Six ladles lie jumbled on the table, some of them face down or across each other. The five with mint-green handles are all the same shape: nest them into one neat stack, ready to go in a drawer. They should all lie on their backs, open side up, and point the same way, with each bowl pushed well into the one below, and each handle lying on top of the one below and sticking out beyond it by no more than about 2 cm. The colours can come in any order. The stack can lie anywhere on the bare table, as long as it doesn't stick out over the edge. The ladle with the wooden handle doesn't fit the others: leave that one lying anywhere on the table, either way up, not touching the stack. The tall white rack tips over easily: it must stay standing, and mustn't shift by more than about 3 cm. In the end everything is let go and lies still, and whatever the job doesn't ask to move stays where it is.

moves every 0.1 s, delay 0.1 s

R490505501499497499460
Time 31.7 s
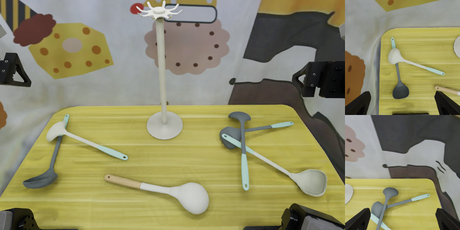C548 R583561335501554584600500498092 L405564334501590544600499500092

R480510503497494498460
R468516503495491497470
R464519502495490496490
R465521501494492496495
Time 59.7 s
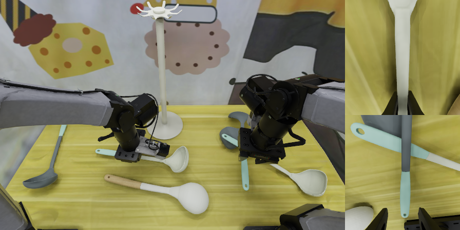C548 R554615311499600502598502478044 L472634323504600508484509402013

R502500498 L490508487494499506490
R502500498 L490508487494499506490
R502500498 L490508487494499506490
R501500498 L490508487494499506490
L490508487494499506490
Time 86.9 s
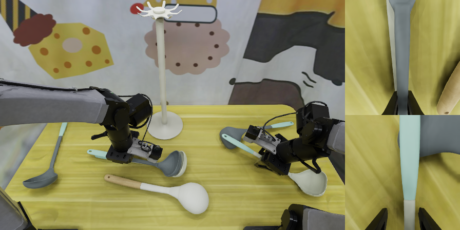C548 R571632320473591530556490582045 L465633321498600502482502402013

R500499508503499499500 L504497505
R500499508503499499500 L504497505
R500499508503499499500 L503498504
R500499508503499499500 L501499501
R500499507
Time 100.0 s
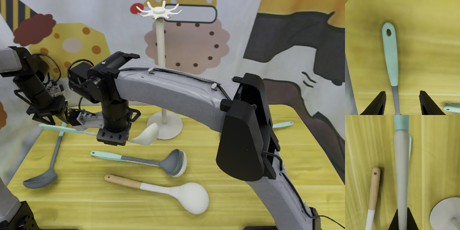C548 R462609322480598508507494600006 L400625354508600496599492512049

R532491513519488496494 L549476470499518488500
R531493515519488496494 L549479465498518488500
R520495517515492497494 L536484471498514490500
R519495518516492497494 L536484470498514490500
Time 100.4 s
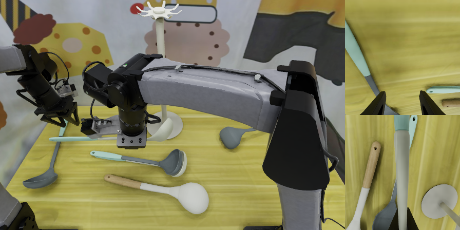C548 R473606320482597517492482598006 L413621348518598495598482498049

R523496517517492497494 L538483469498515490500
R533497513518491496494 L545482465497518489500
R524493515515494497494 L536483470498515491500
R521491517516494498494 L535483469498514490500
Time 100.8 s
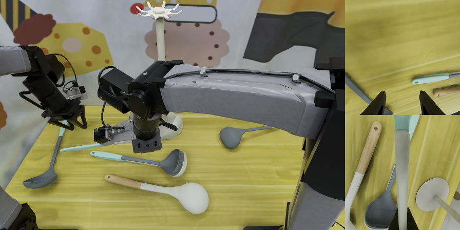C548 R482606320482595525481472594006 L423618343525597492596474487049

R523493517517493498494 L536483466498514489500
R533498513517491496494 L542482462497517488500
R535495512519491496494 L547480460497518487500
R532492514520490497494 L547480460497518486500
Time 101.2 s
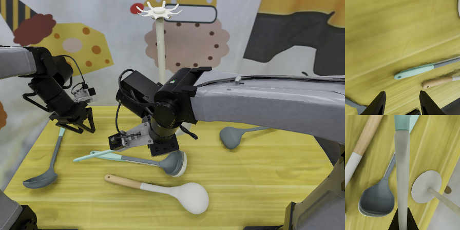C548 R490605320480592533472462588006 L433616337532594488591466476049

R531493514520490497494 L545481459497518486500
R531493514520491496494 L544480458497518486500
R531493514521491496494 L543480458497517486500
R531493513521491496494 L542480458497517486500
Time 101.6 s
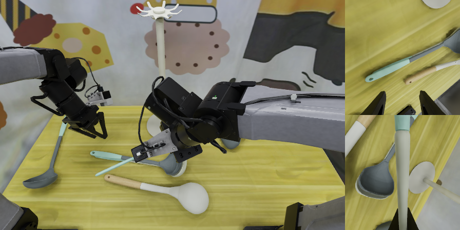C548 R501604319476587543460450577006 L446612330540590481582456463049

R531493512521491496494 L541480457497517486500
R530493512520492496494 L541480457497517486500
R529493511520492496494 L539480457497517486500
R524494512518494496494 L539479458497517486500
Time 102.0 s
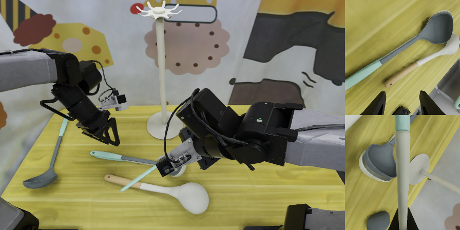C548 R512603318471580553451440563006 L459609321546585474570447452049

R519495512516496496494 L538479458497517485500
R514495512514497496494 L537480459497516485500
R509496512511500497494 L537480459497516485500
R506495513508502498494 L537480459498516485500
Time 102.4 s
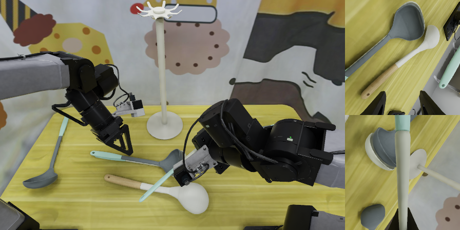C548 R518603317467574559444434551006 L471606312550579464556439444049

R503495513506504499494 L536480463499515485500
R502496513505504499494 L534486465500513486500
R503497512504505499494 L530490469500510487500
R503497512504505499494 L524493474500507489500
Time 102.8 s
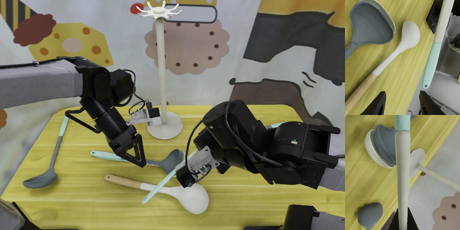C548 R518602317466572560443433548006 L482604303552573456541433438049

R503497512504505499494 L519497478500504492500
R503497511504505499494 L516499482500502493500
R503497511504505499494 L514500484500501494500
R503497511504505499494 L512499486500501495500
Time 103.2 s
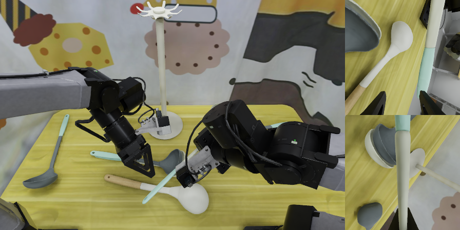C548 R518602317466572560443433548006 L487606298553571453536431437049

R503497511504505499494 L510496487501501495500
R503497511504505499494 L509496487501501495500
R503497511504505499494 L508496487500502495500
R503497511504505499494 L508496487500502495500
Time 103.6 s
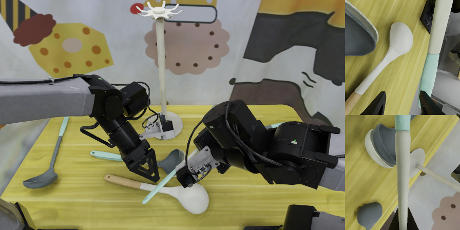C548 R518602318467572561443433548006 L489608297554570454536431437049

R502498510503505500494 L508496487500502495500
R501499508502504500494 L506496487500502496500
R500499507501504501494 L505494487500502496500
R500498507501504502494 L504492487500503496500
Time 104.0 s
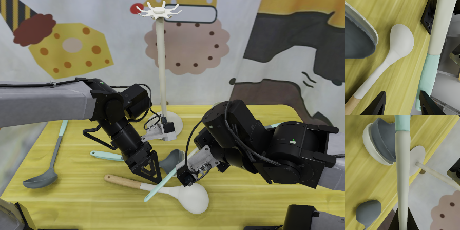C548 R519602318468572562442434547006 L491610297555570454536431437049

R500498507501504502494 L503492487500503496500
R500498506501504502494 L503492486500503496500
R499498506501504502494 L503492486500504496500
R499498506501504502494 L503492486500504496500
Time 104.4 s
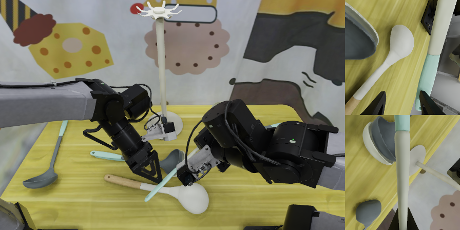C548 R519602319469572562441434547006 L491610297555570455537431438049

R499498506501504502494 L502492486500504496500
R499498506501504502494 L502492486500504496500
R499497506501504502495 L502491486500504496500
R499497505501504503494 L502491486500504496500
R498496504501503503494 L502491487500503496500
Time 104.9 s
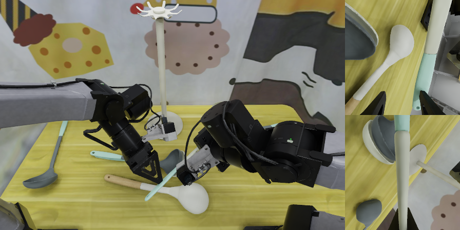C548 R520603319470572563441434547006 L491610297555570455537431437049

R498495504501503503494 L502491487500503496500
R498495504501503503494 L502491487500504496500
R498495504501503503494 L502492487500504496500
R498495503501502503494 L502492487500504496500
R498495503501502503494 L502491487500504496500
R498495503501502503494 L502491487500504496500
R498495503501502504494 L502491487500504496500
R498495503501502503494 L502492487500504496500
R498495503501502503494 L502492487500504496500
R498495503501502503494 L502492487500503497500
R497495503501501503494 L501494488499503497500
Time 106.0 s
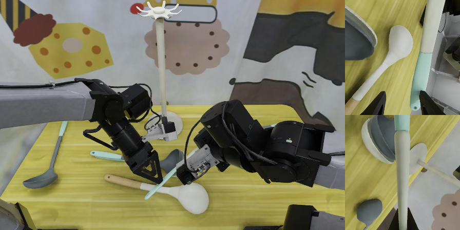C548 R520603319471572563442434548006 L491609296555570455536431437049

R497495503501501503494 L501494488499503497500
R497495503501501503494 L501495489499503497500
R497495502501501503494 L501495489499503497500
R497495502501501503494 L500492487498503496517
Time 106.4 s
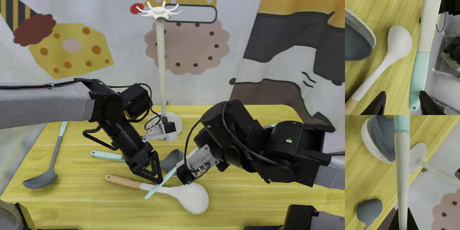C548 R520603320471572563442434548006 L491609296555570455535431436049

R497495503501501503494 L499489486497502494517
R497496502 L500488484496502493509
L502488484497502492500
R500501497 L503490488498501493500
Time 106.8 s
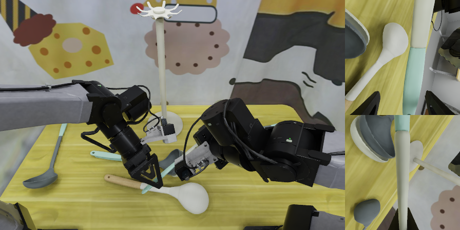C548 R519601321470569565446431548006 L491608294556568453533429438065

R500502496 L504494489499501494500
R500502496498498498494 L506496491499501496500
R500502496498498498494 L506497491499501496500
R500502496498498498494 L506498492500501497500
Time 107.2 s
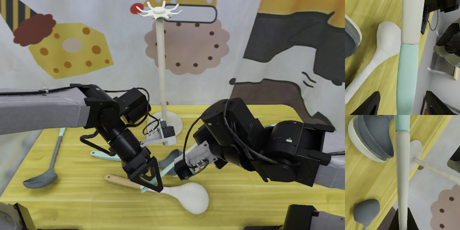C548 R519601321470569566446431548006 L492608292558565451531427439065

R500502496498498498494 L504498493500501497500
R500502496498498498494 L503497494
R500502496498498498494 L502496495
R500502496498498499494 L501496495
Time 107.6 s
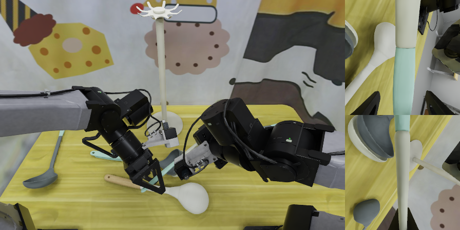C548 R519601321470569566446431548006 L493608291558565451531427439065

R500502496498498499494 L501496495
R500502496 L501496495
R499502496 L501495496
R499501496 L501495496
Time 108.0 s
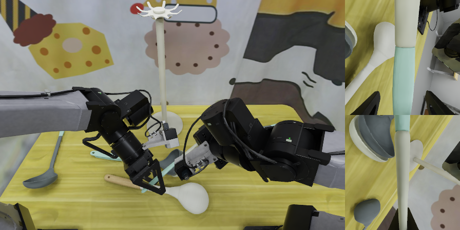C548 R519601321470570566446431549006 L493608290558565451530427439065

R499501497 L501495496
R499501497 L501495496
R499501497 L501495497
R499501496 L500495497
R499501497 L500496497
R499501497 L500497498
R499501497 L500497498
R499501497 L501497498
R499501497 L501497498
R499501497 L500497498
R499501497 L500497498
R499501497 L500497498
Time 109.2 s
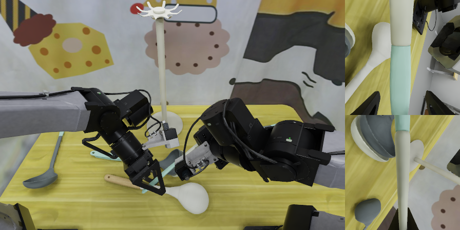C548 R520602321471570565446432549006 L493608290559564451530427439065

R499500498 L500497498
R499500498 L500497498
R498499499 L500498498
R498499499
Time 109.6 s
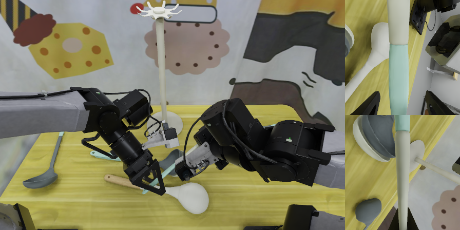C548 R520602321471570565445432549006 L493608290559564451529426439065

R498499499
R498499499
R498499499
R500500500 L497499504500500500484
R501500500500500500494 L493498508500500500484
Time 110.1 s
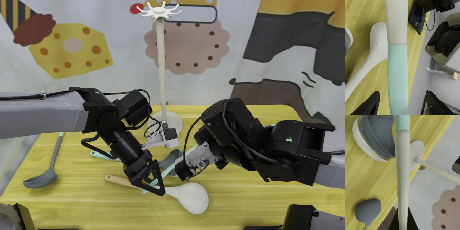C548 R520602321471570565445432549006 L493607290559564451529426439062

L493498508500500500481
L494498506500500500490
L496498505500500500495
L497498504
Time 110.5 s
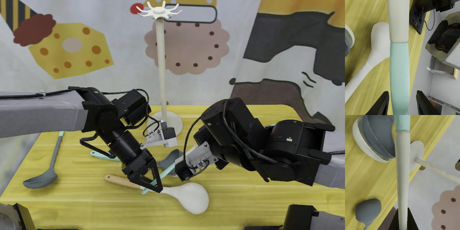C548 R519602321471570565445432549006 L492607290560564451528426438040

L497498504
L497498504
L497499504500500501460
L498498504500500501460
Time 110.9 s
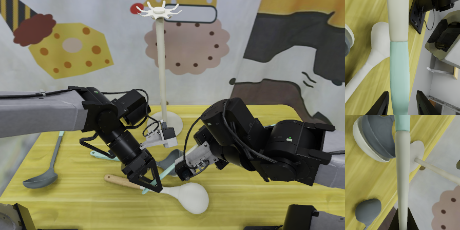C548 R519602321470570565445432549006 L492607290559564451528426438030

L500498503500500500481
L500498503500500500481
L500498504500500500481
L500498504
L500498504
R501500500500500500540 L500498503
R501500500500500500540 L500498503
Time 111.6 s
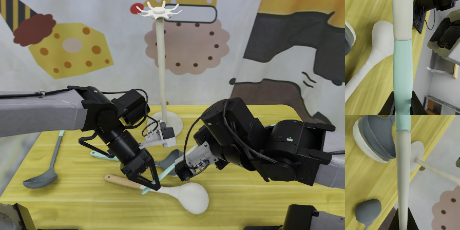C548 R519602321470570564446432549012 L491607290559564451528426439020

R500501500500500499532 L501499503
R499501499500500499506 L502499503
L503499503
L503499504
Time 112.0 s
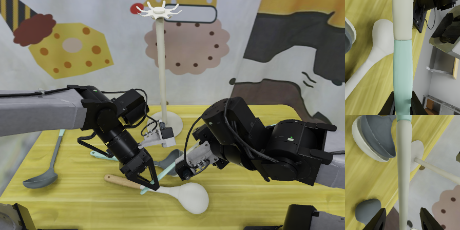C548 R520601321470570565446432549049 L491607290559564450529426439020

L503499504
L503499504
R501497496 L503499504
R503493493 L503499504
R507485486 L502500503
R509477481 L502501502
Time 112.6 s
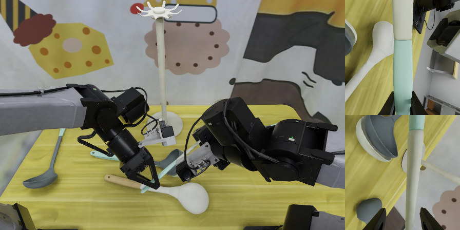C548 R520601320471571564444433549049 L491606291559564451528426439020

R520476483499504500500 L493506508503502502490
R531481488497508499500 L484511514506503504490
R541493495494512496500 L474516522510505507490
R546501501492514495500 L465520524512507510490
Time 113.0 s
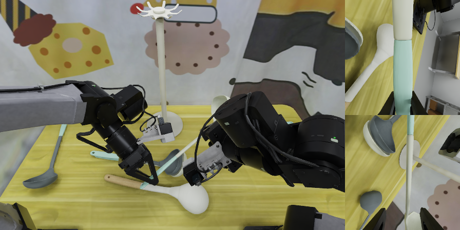C548 R524593315470570565446432549049 L489607294559565452528428436020

R548504504492515494500 L461522524514509512490
R532504501493509496500 L469518515510509510490
R528503498493507497500 L468518514510510511490
R529503499492507498500 L465518516510510511490
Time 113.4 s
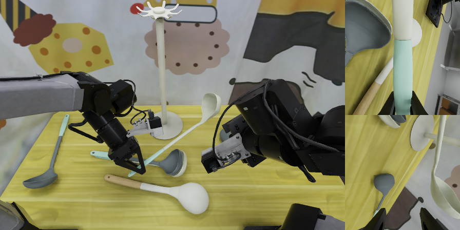C548 R538593318485574565451437561049 L481610302553574458529438427020

R536503501492509497500 L459519522511510512490
R527502499493506498500 L465517516508509511490
R525502497493504498500 L464516515508510512490
R527503497492505498500 L461515515509512512490
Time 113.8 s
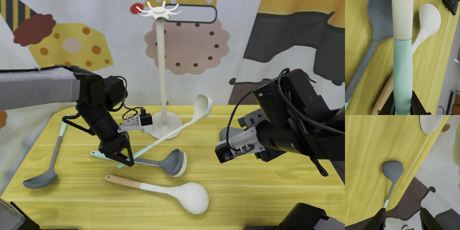C548 R549593320496578562457442570049 L472613309545581463527448419020

R534502498492508498500 L456515519511512513490
R529502497492506499500 L452515519512514514490
R523503496493504499500 L450514517512516514490
R514503495493501500500 L456511512510515513490
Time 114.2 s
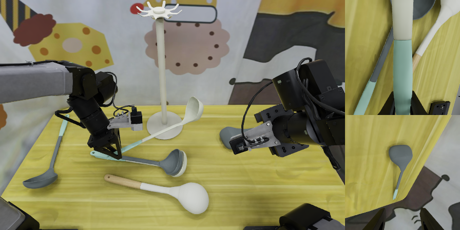C548 R561592321506581558465447577049 L461616316536589471523462411020

R505504495495499500500 L455509512511516513490
R499503496496497501500 L453506512512518514490
R496504496496497502500 L462504508510515512490
R496504497496498502500 L460501509511516512490
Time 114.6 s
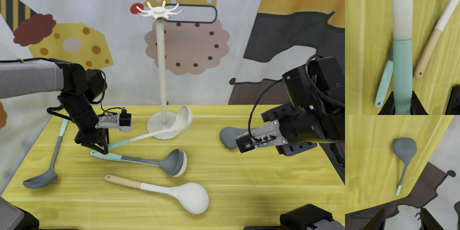C548 R564592320508582556466449579049 L450618322525594478513474404020

R497503497497498502500 L457499511514518512490
R497503498497498502500 L454498513516519513490
R497503498497498502500 L456500513516518513490
R497503498497499502500 L465503508512516512490
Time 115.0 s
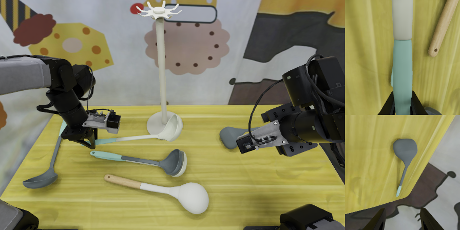C548 R564592320507583556465450579049 L439618326515598488500488401020

R496503498497499502500 L475511505508512510490
R497503498498499502500 L482516502506509509490
R497503498498499502500 L486518501505506508490
R497503498497499502500 L489515500504504507490
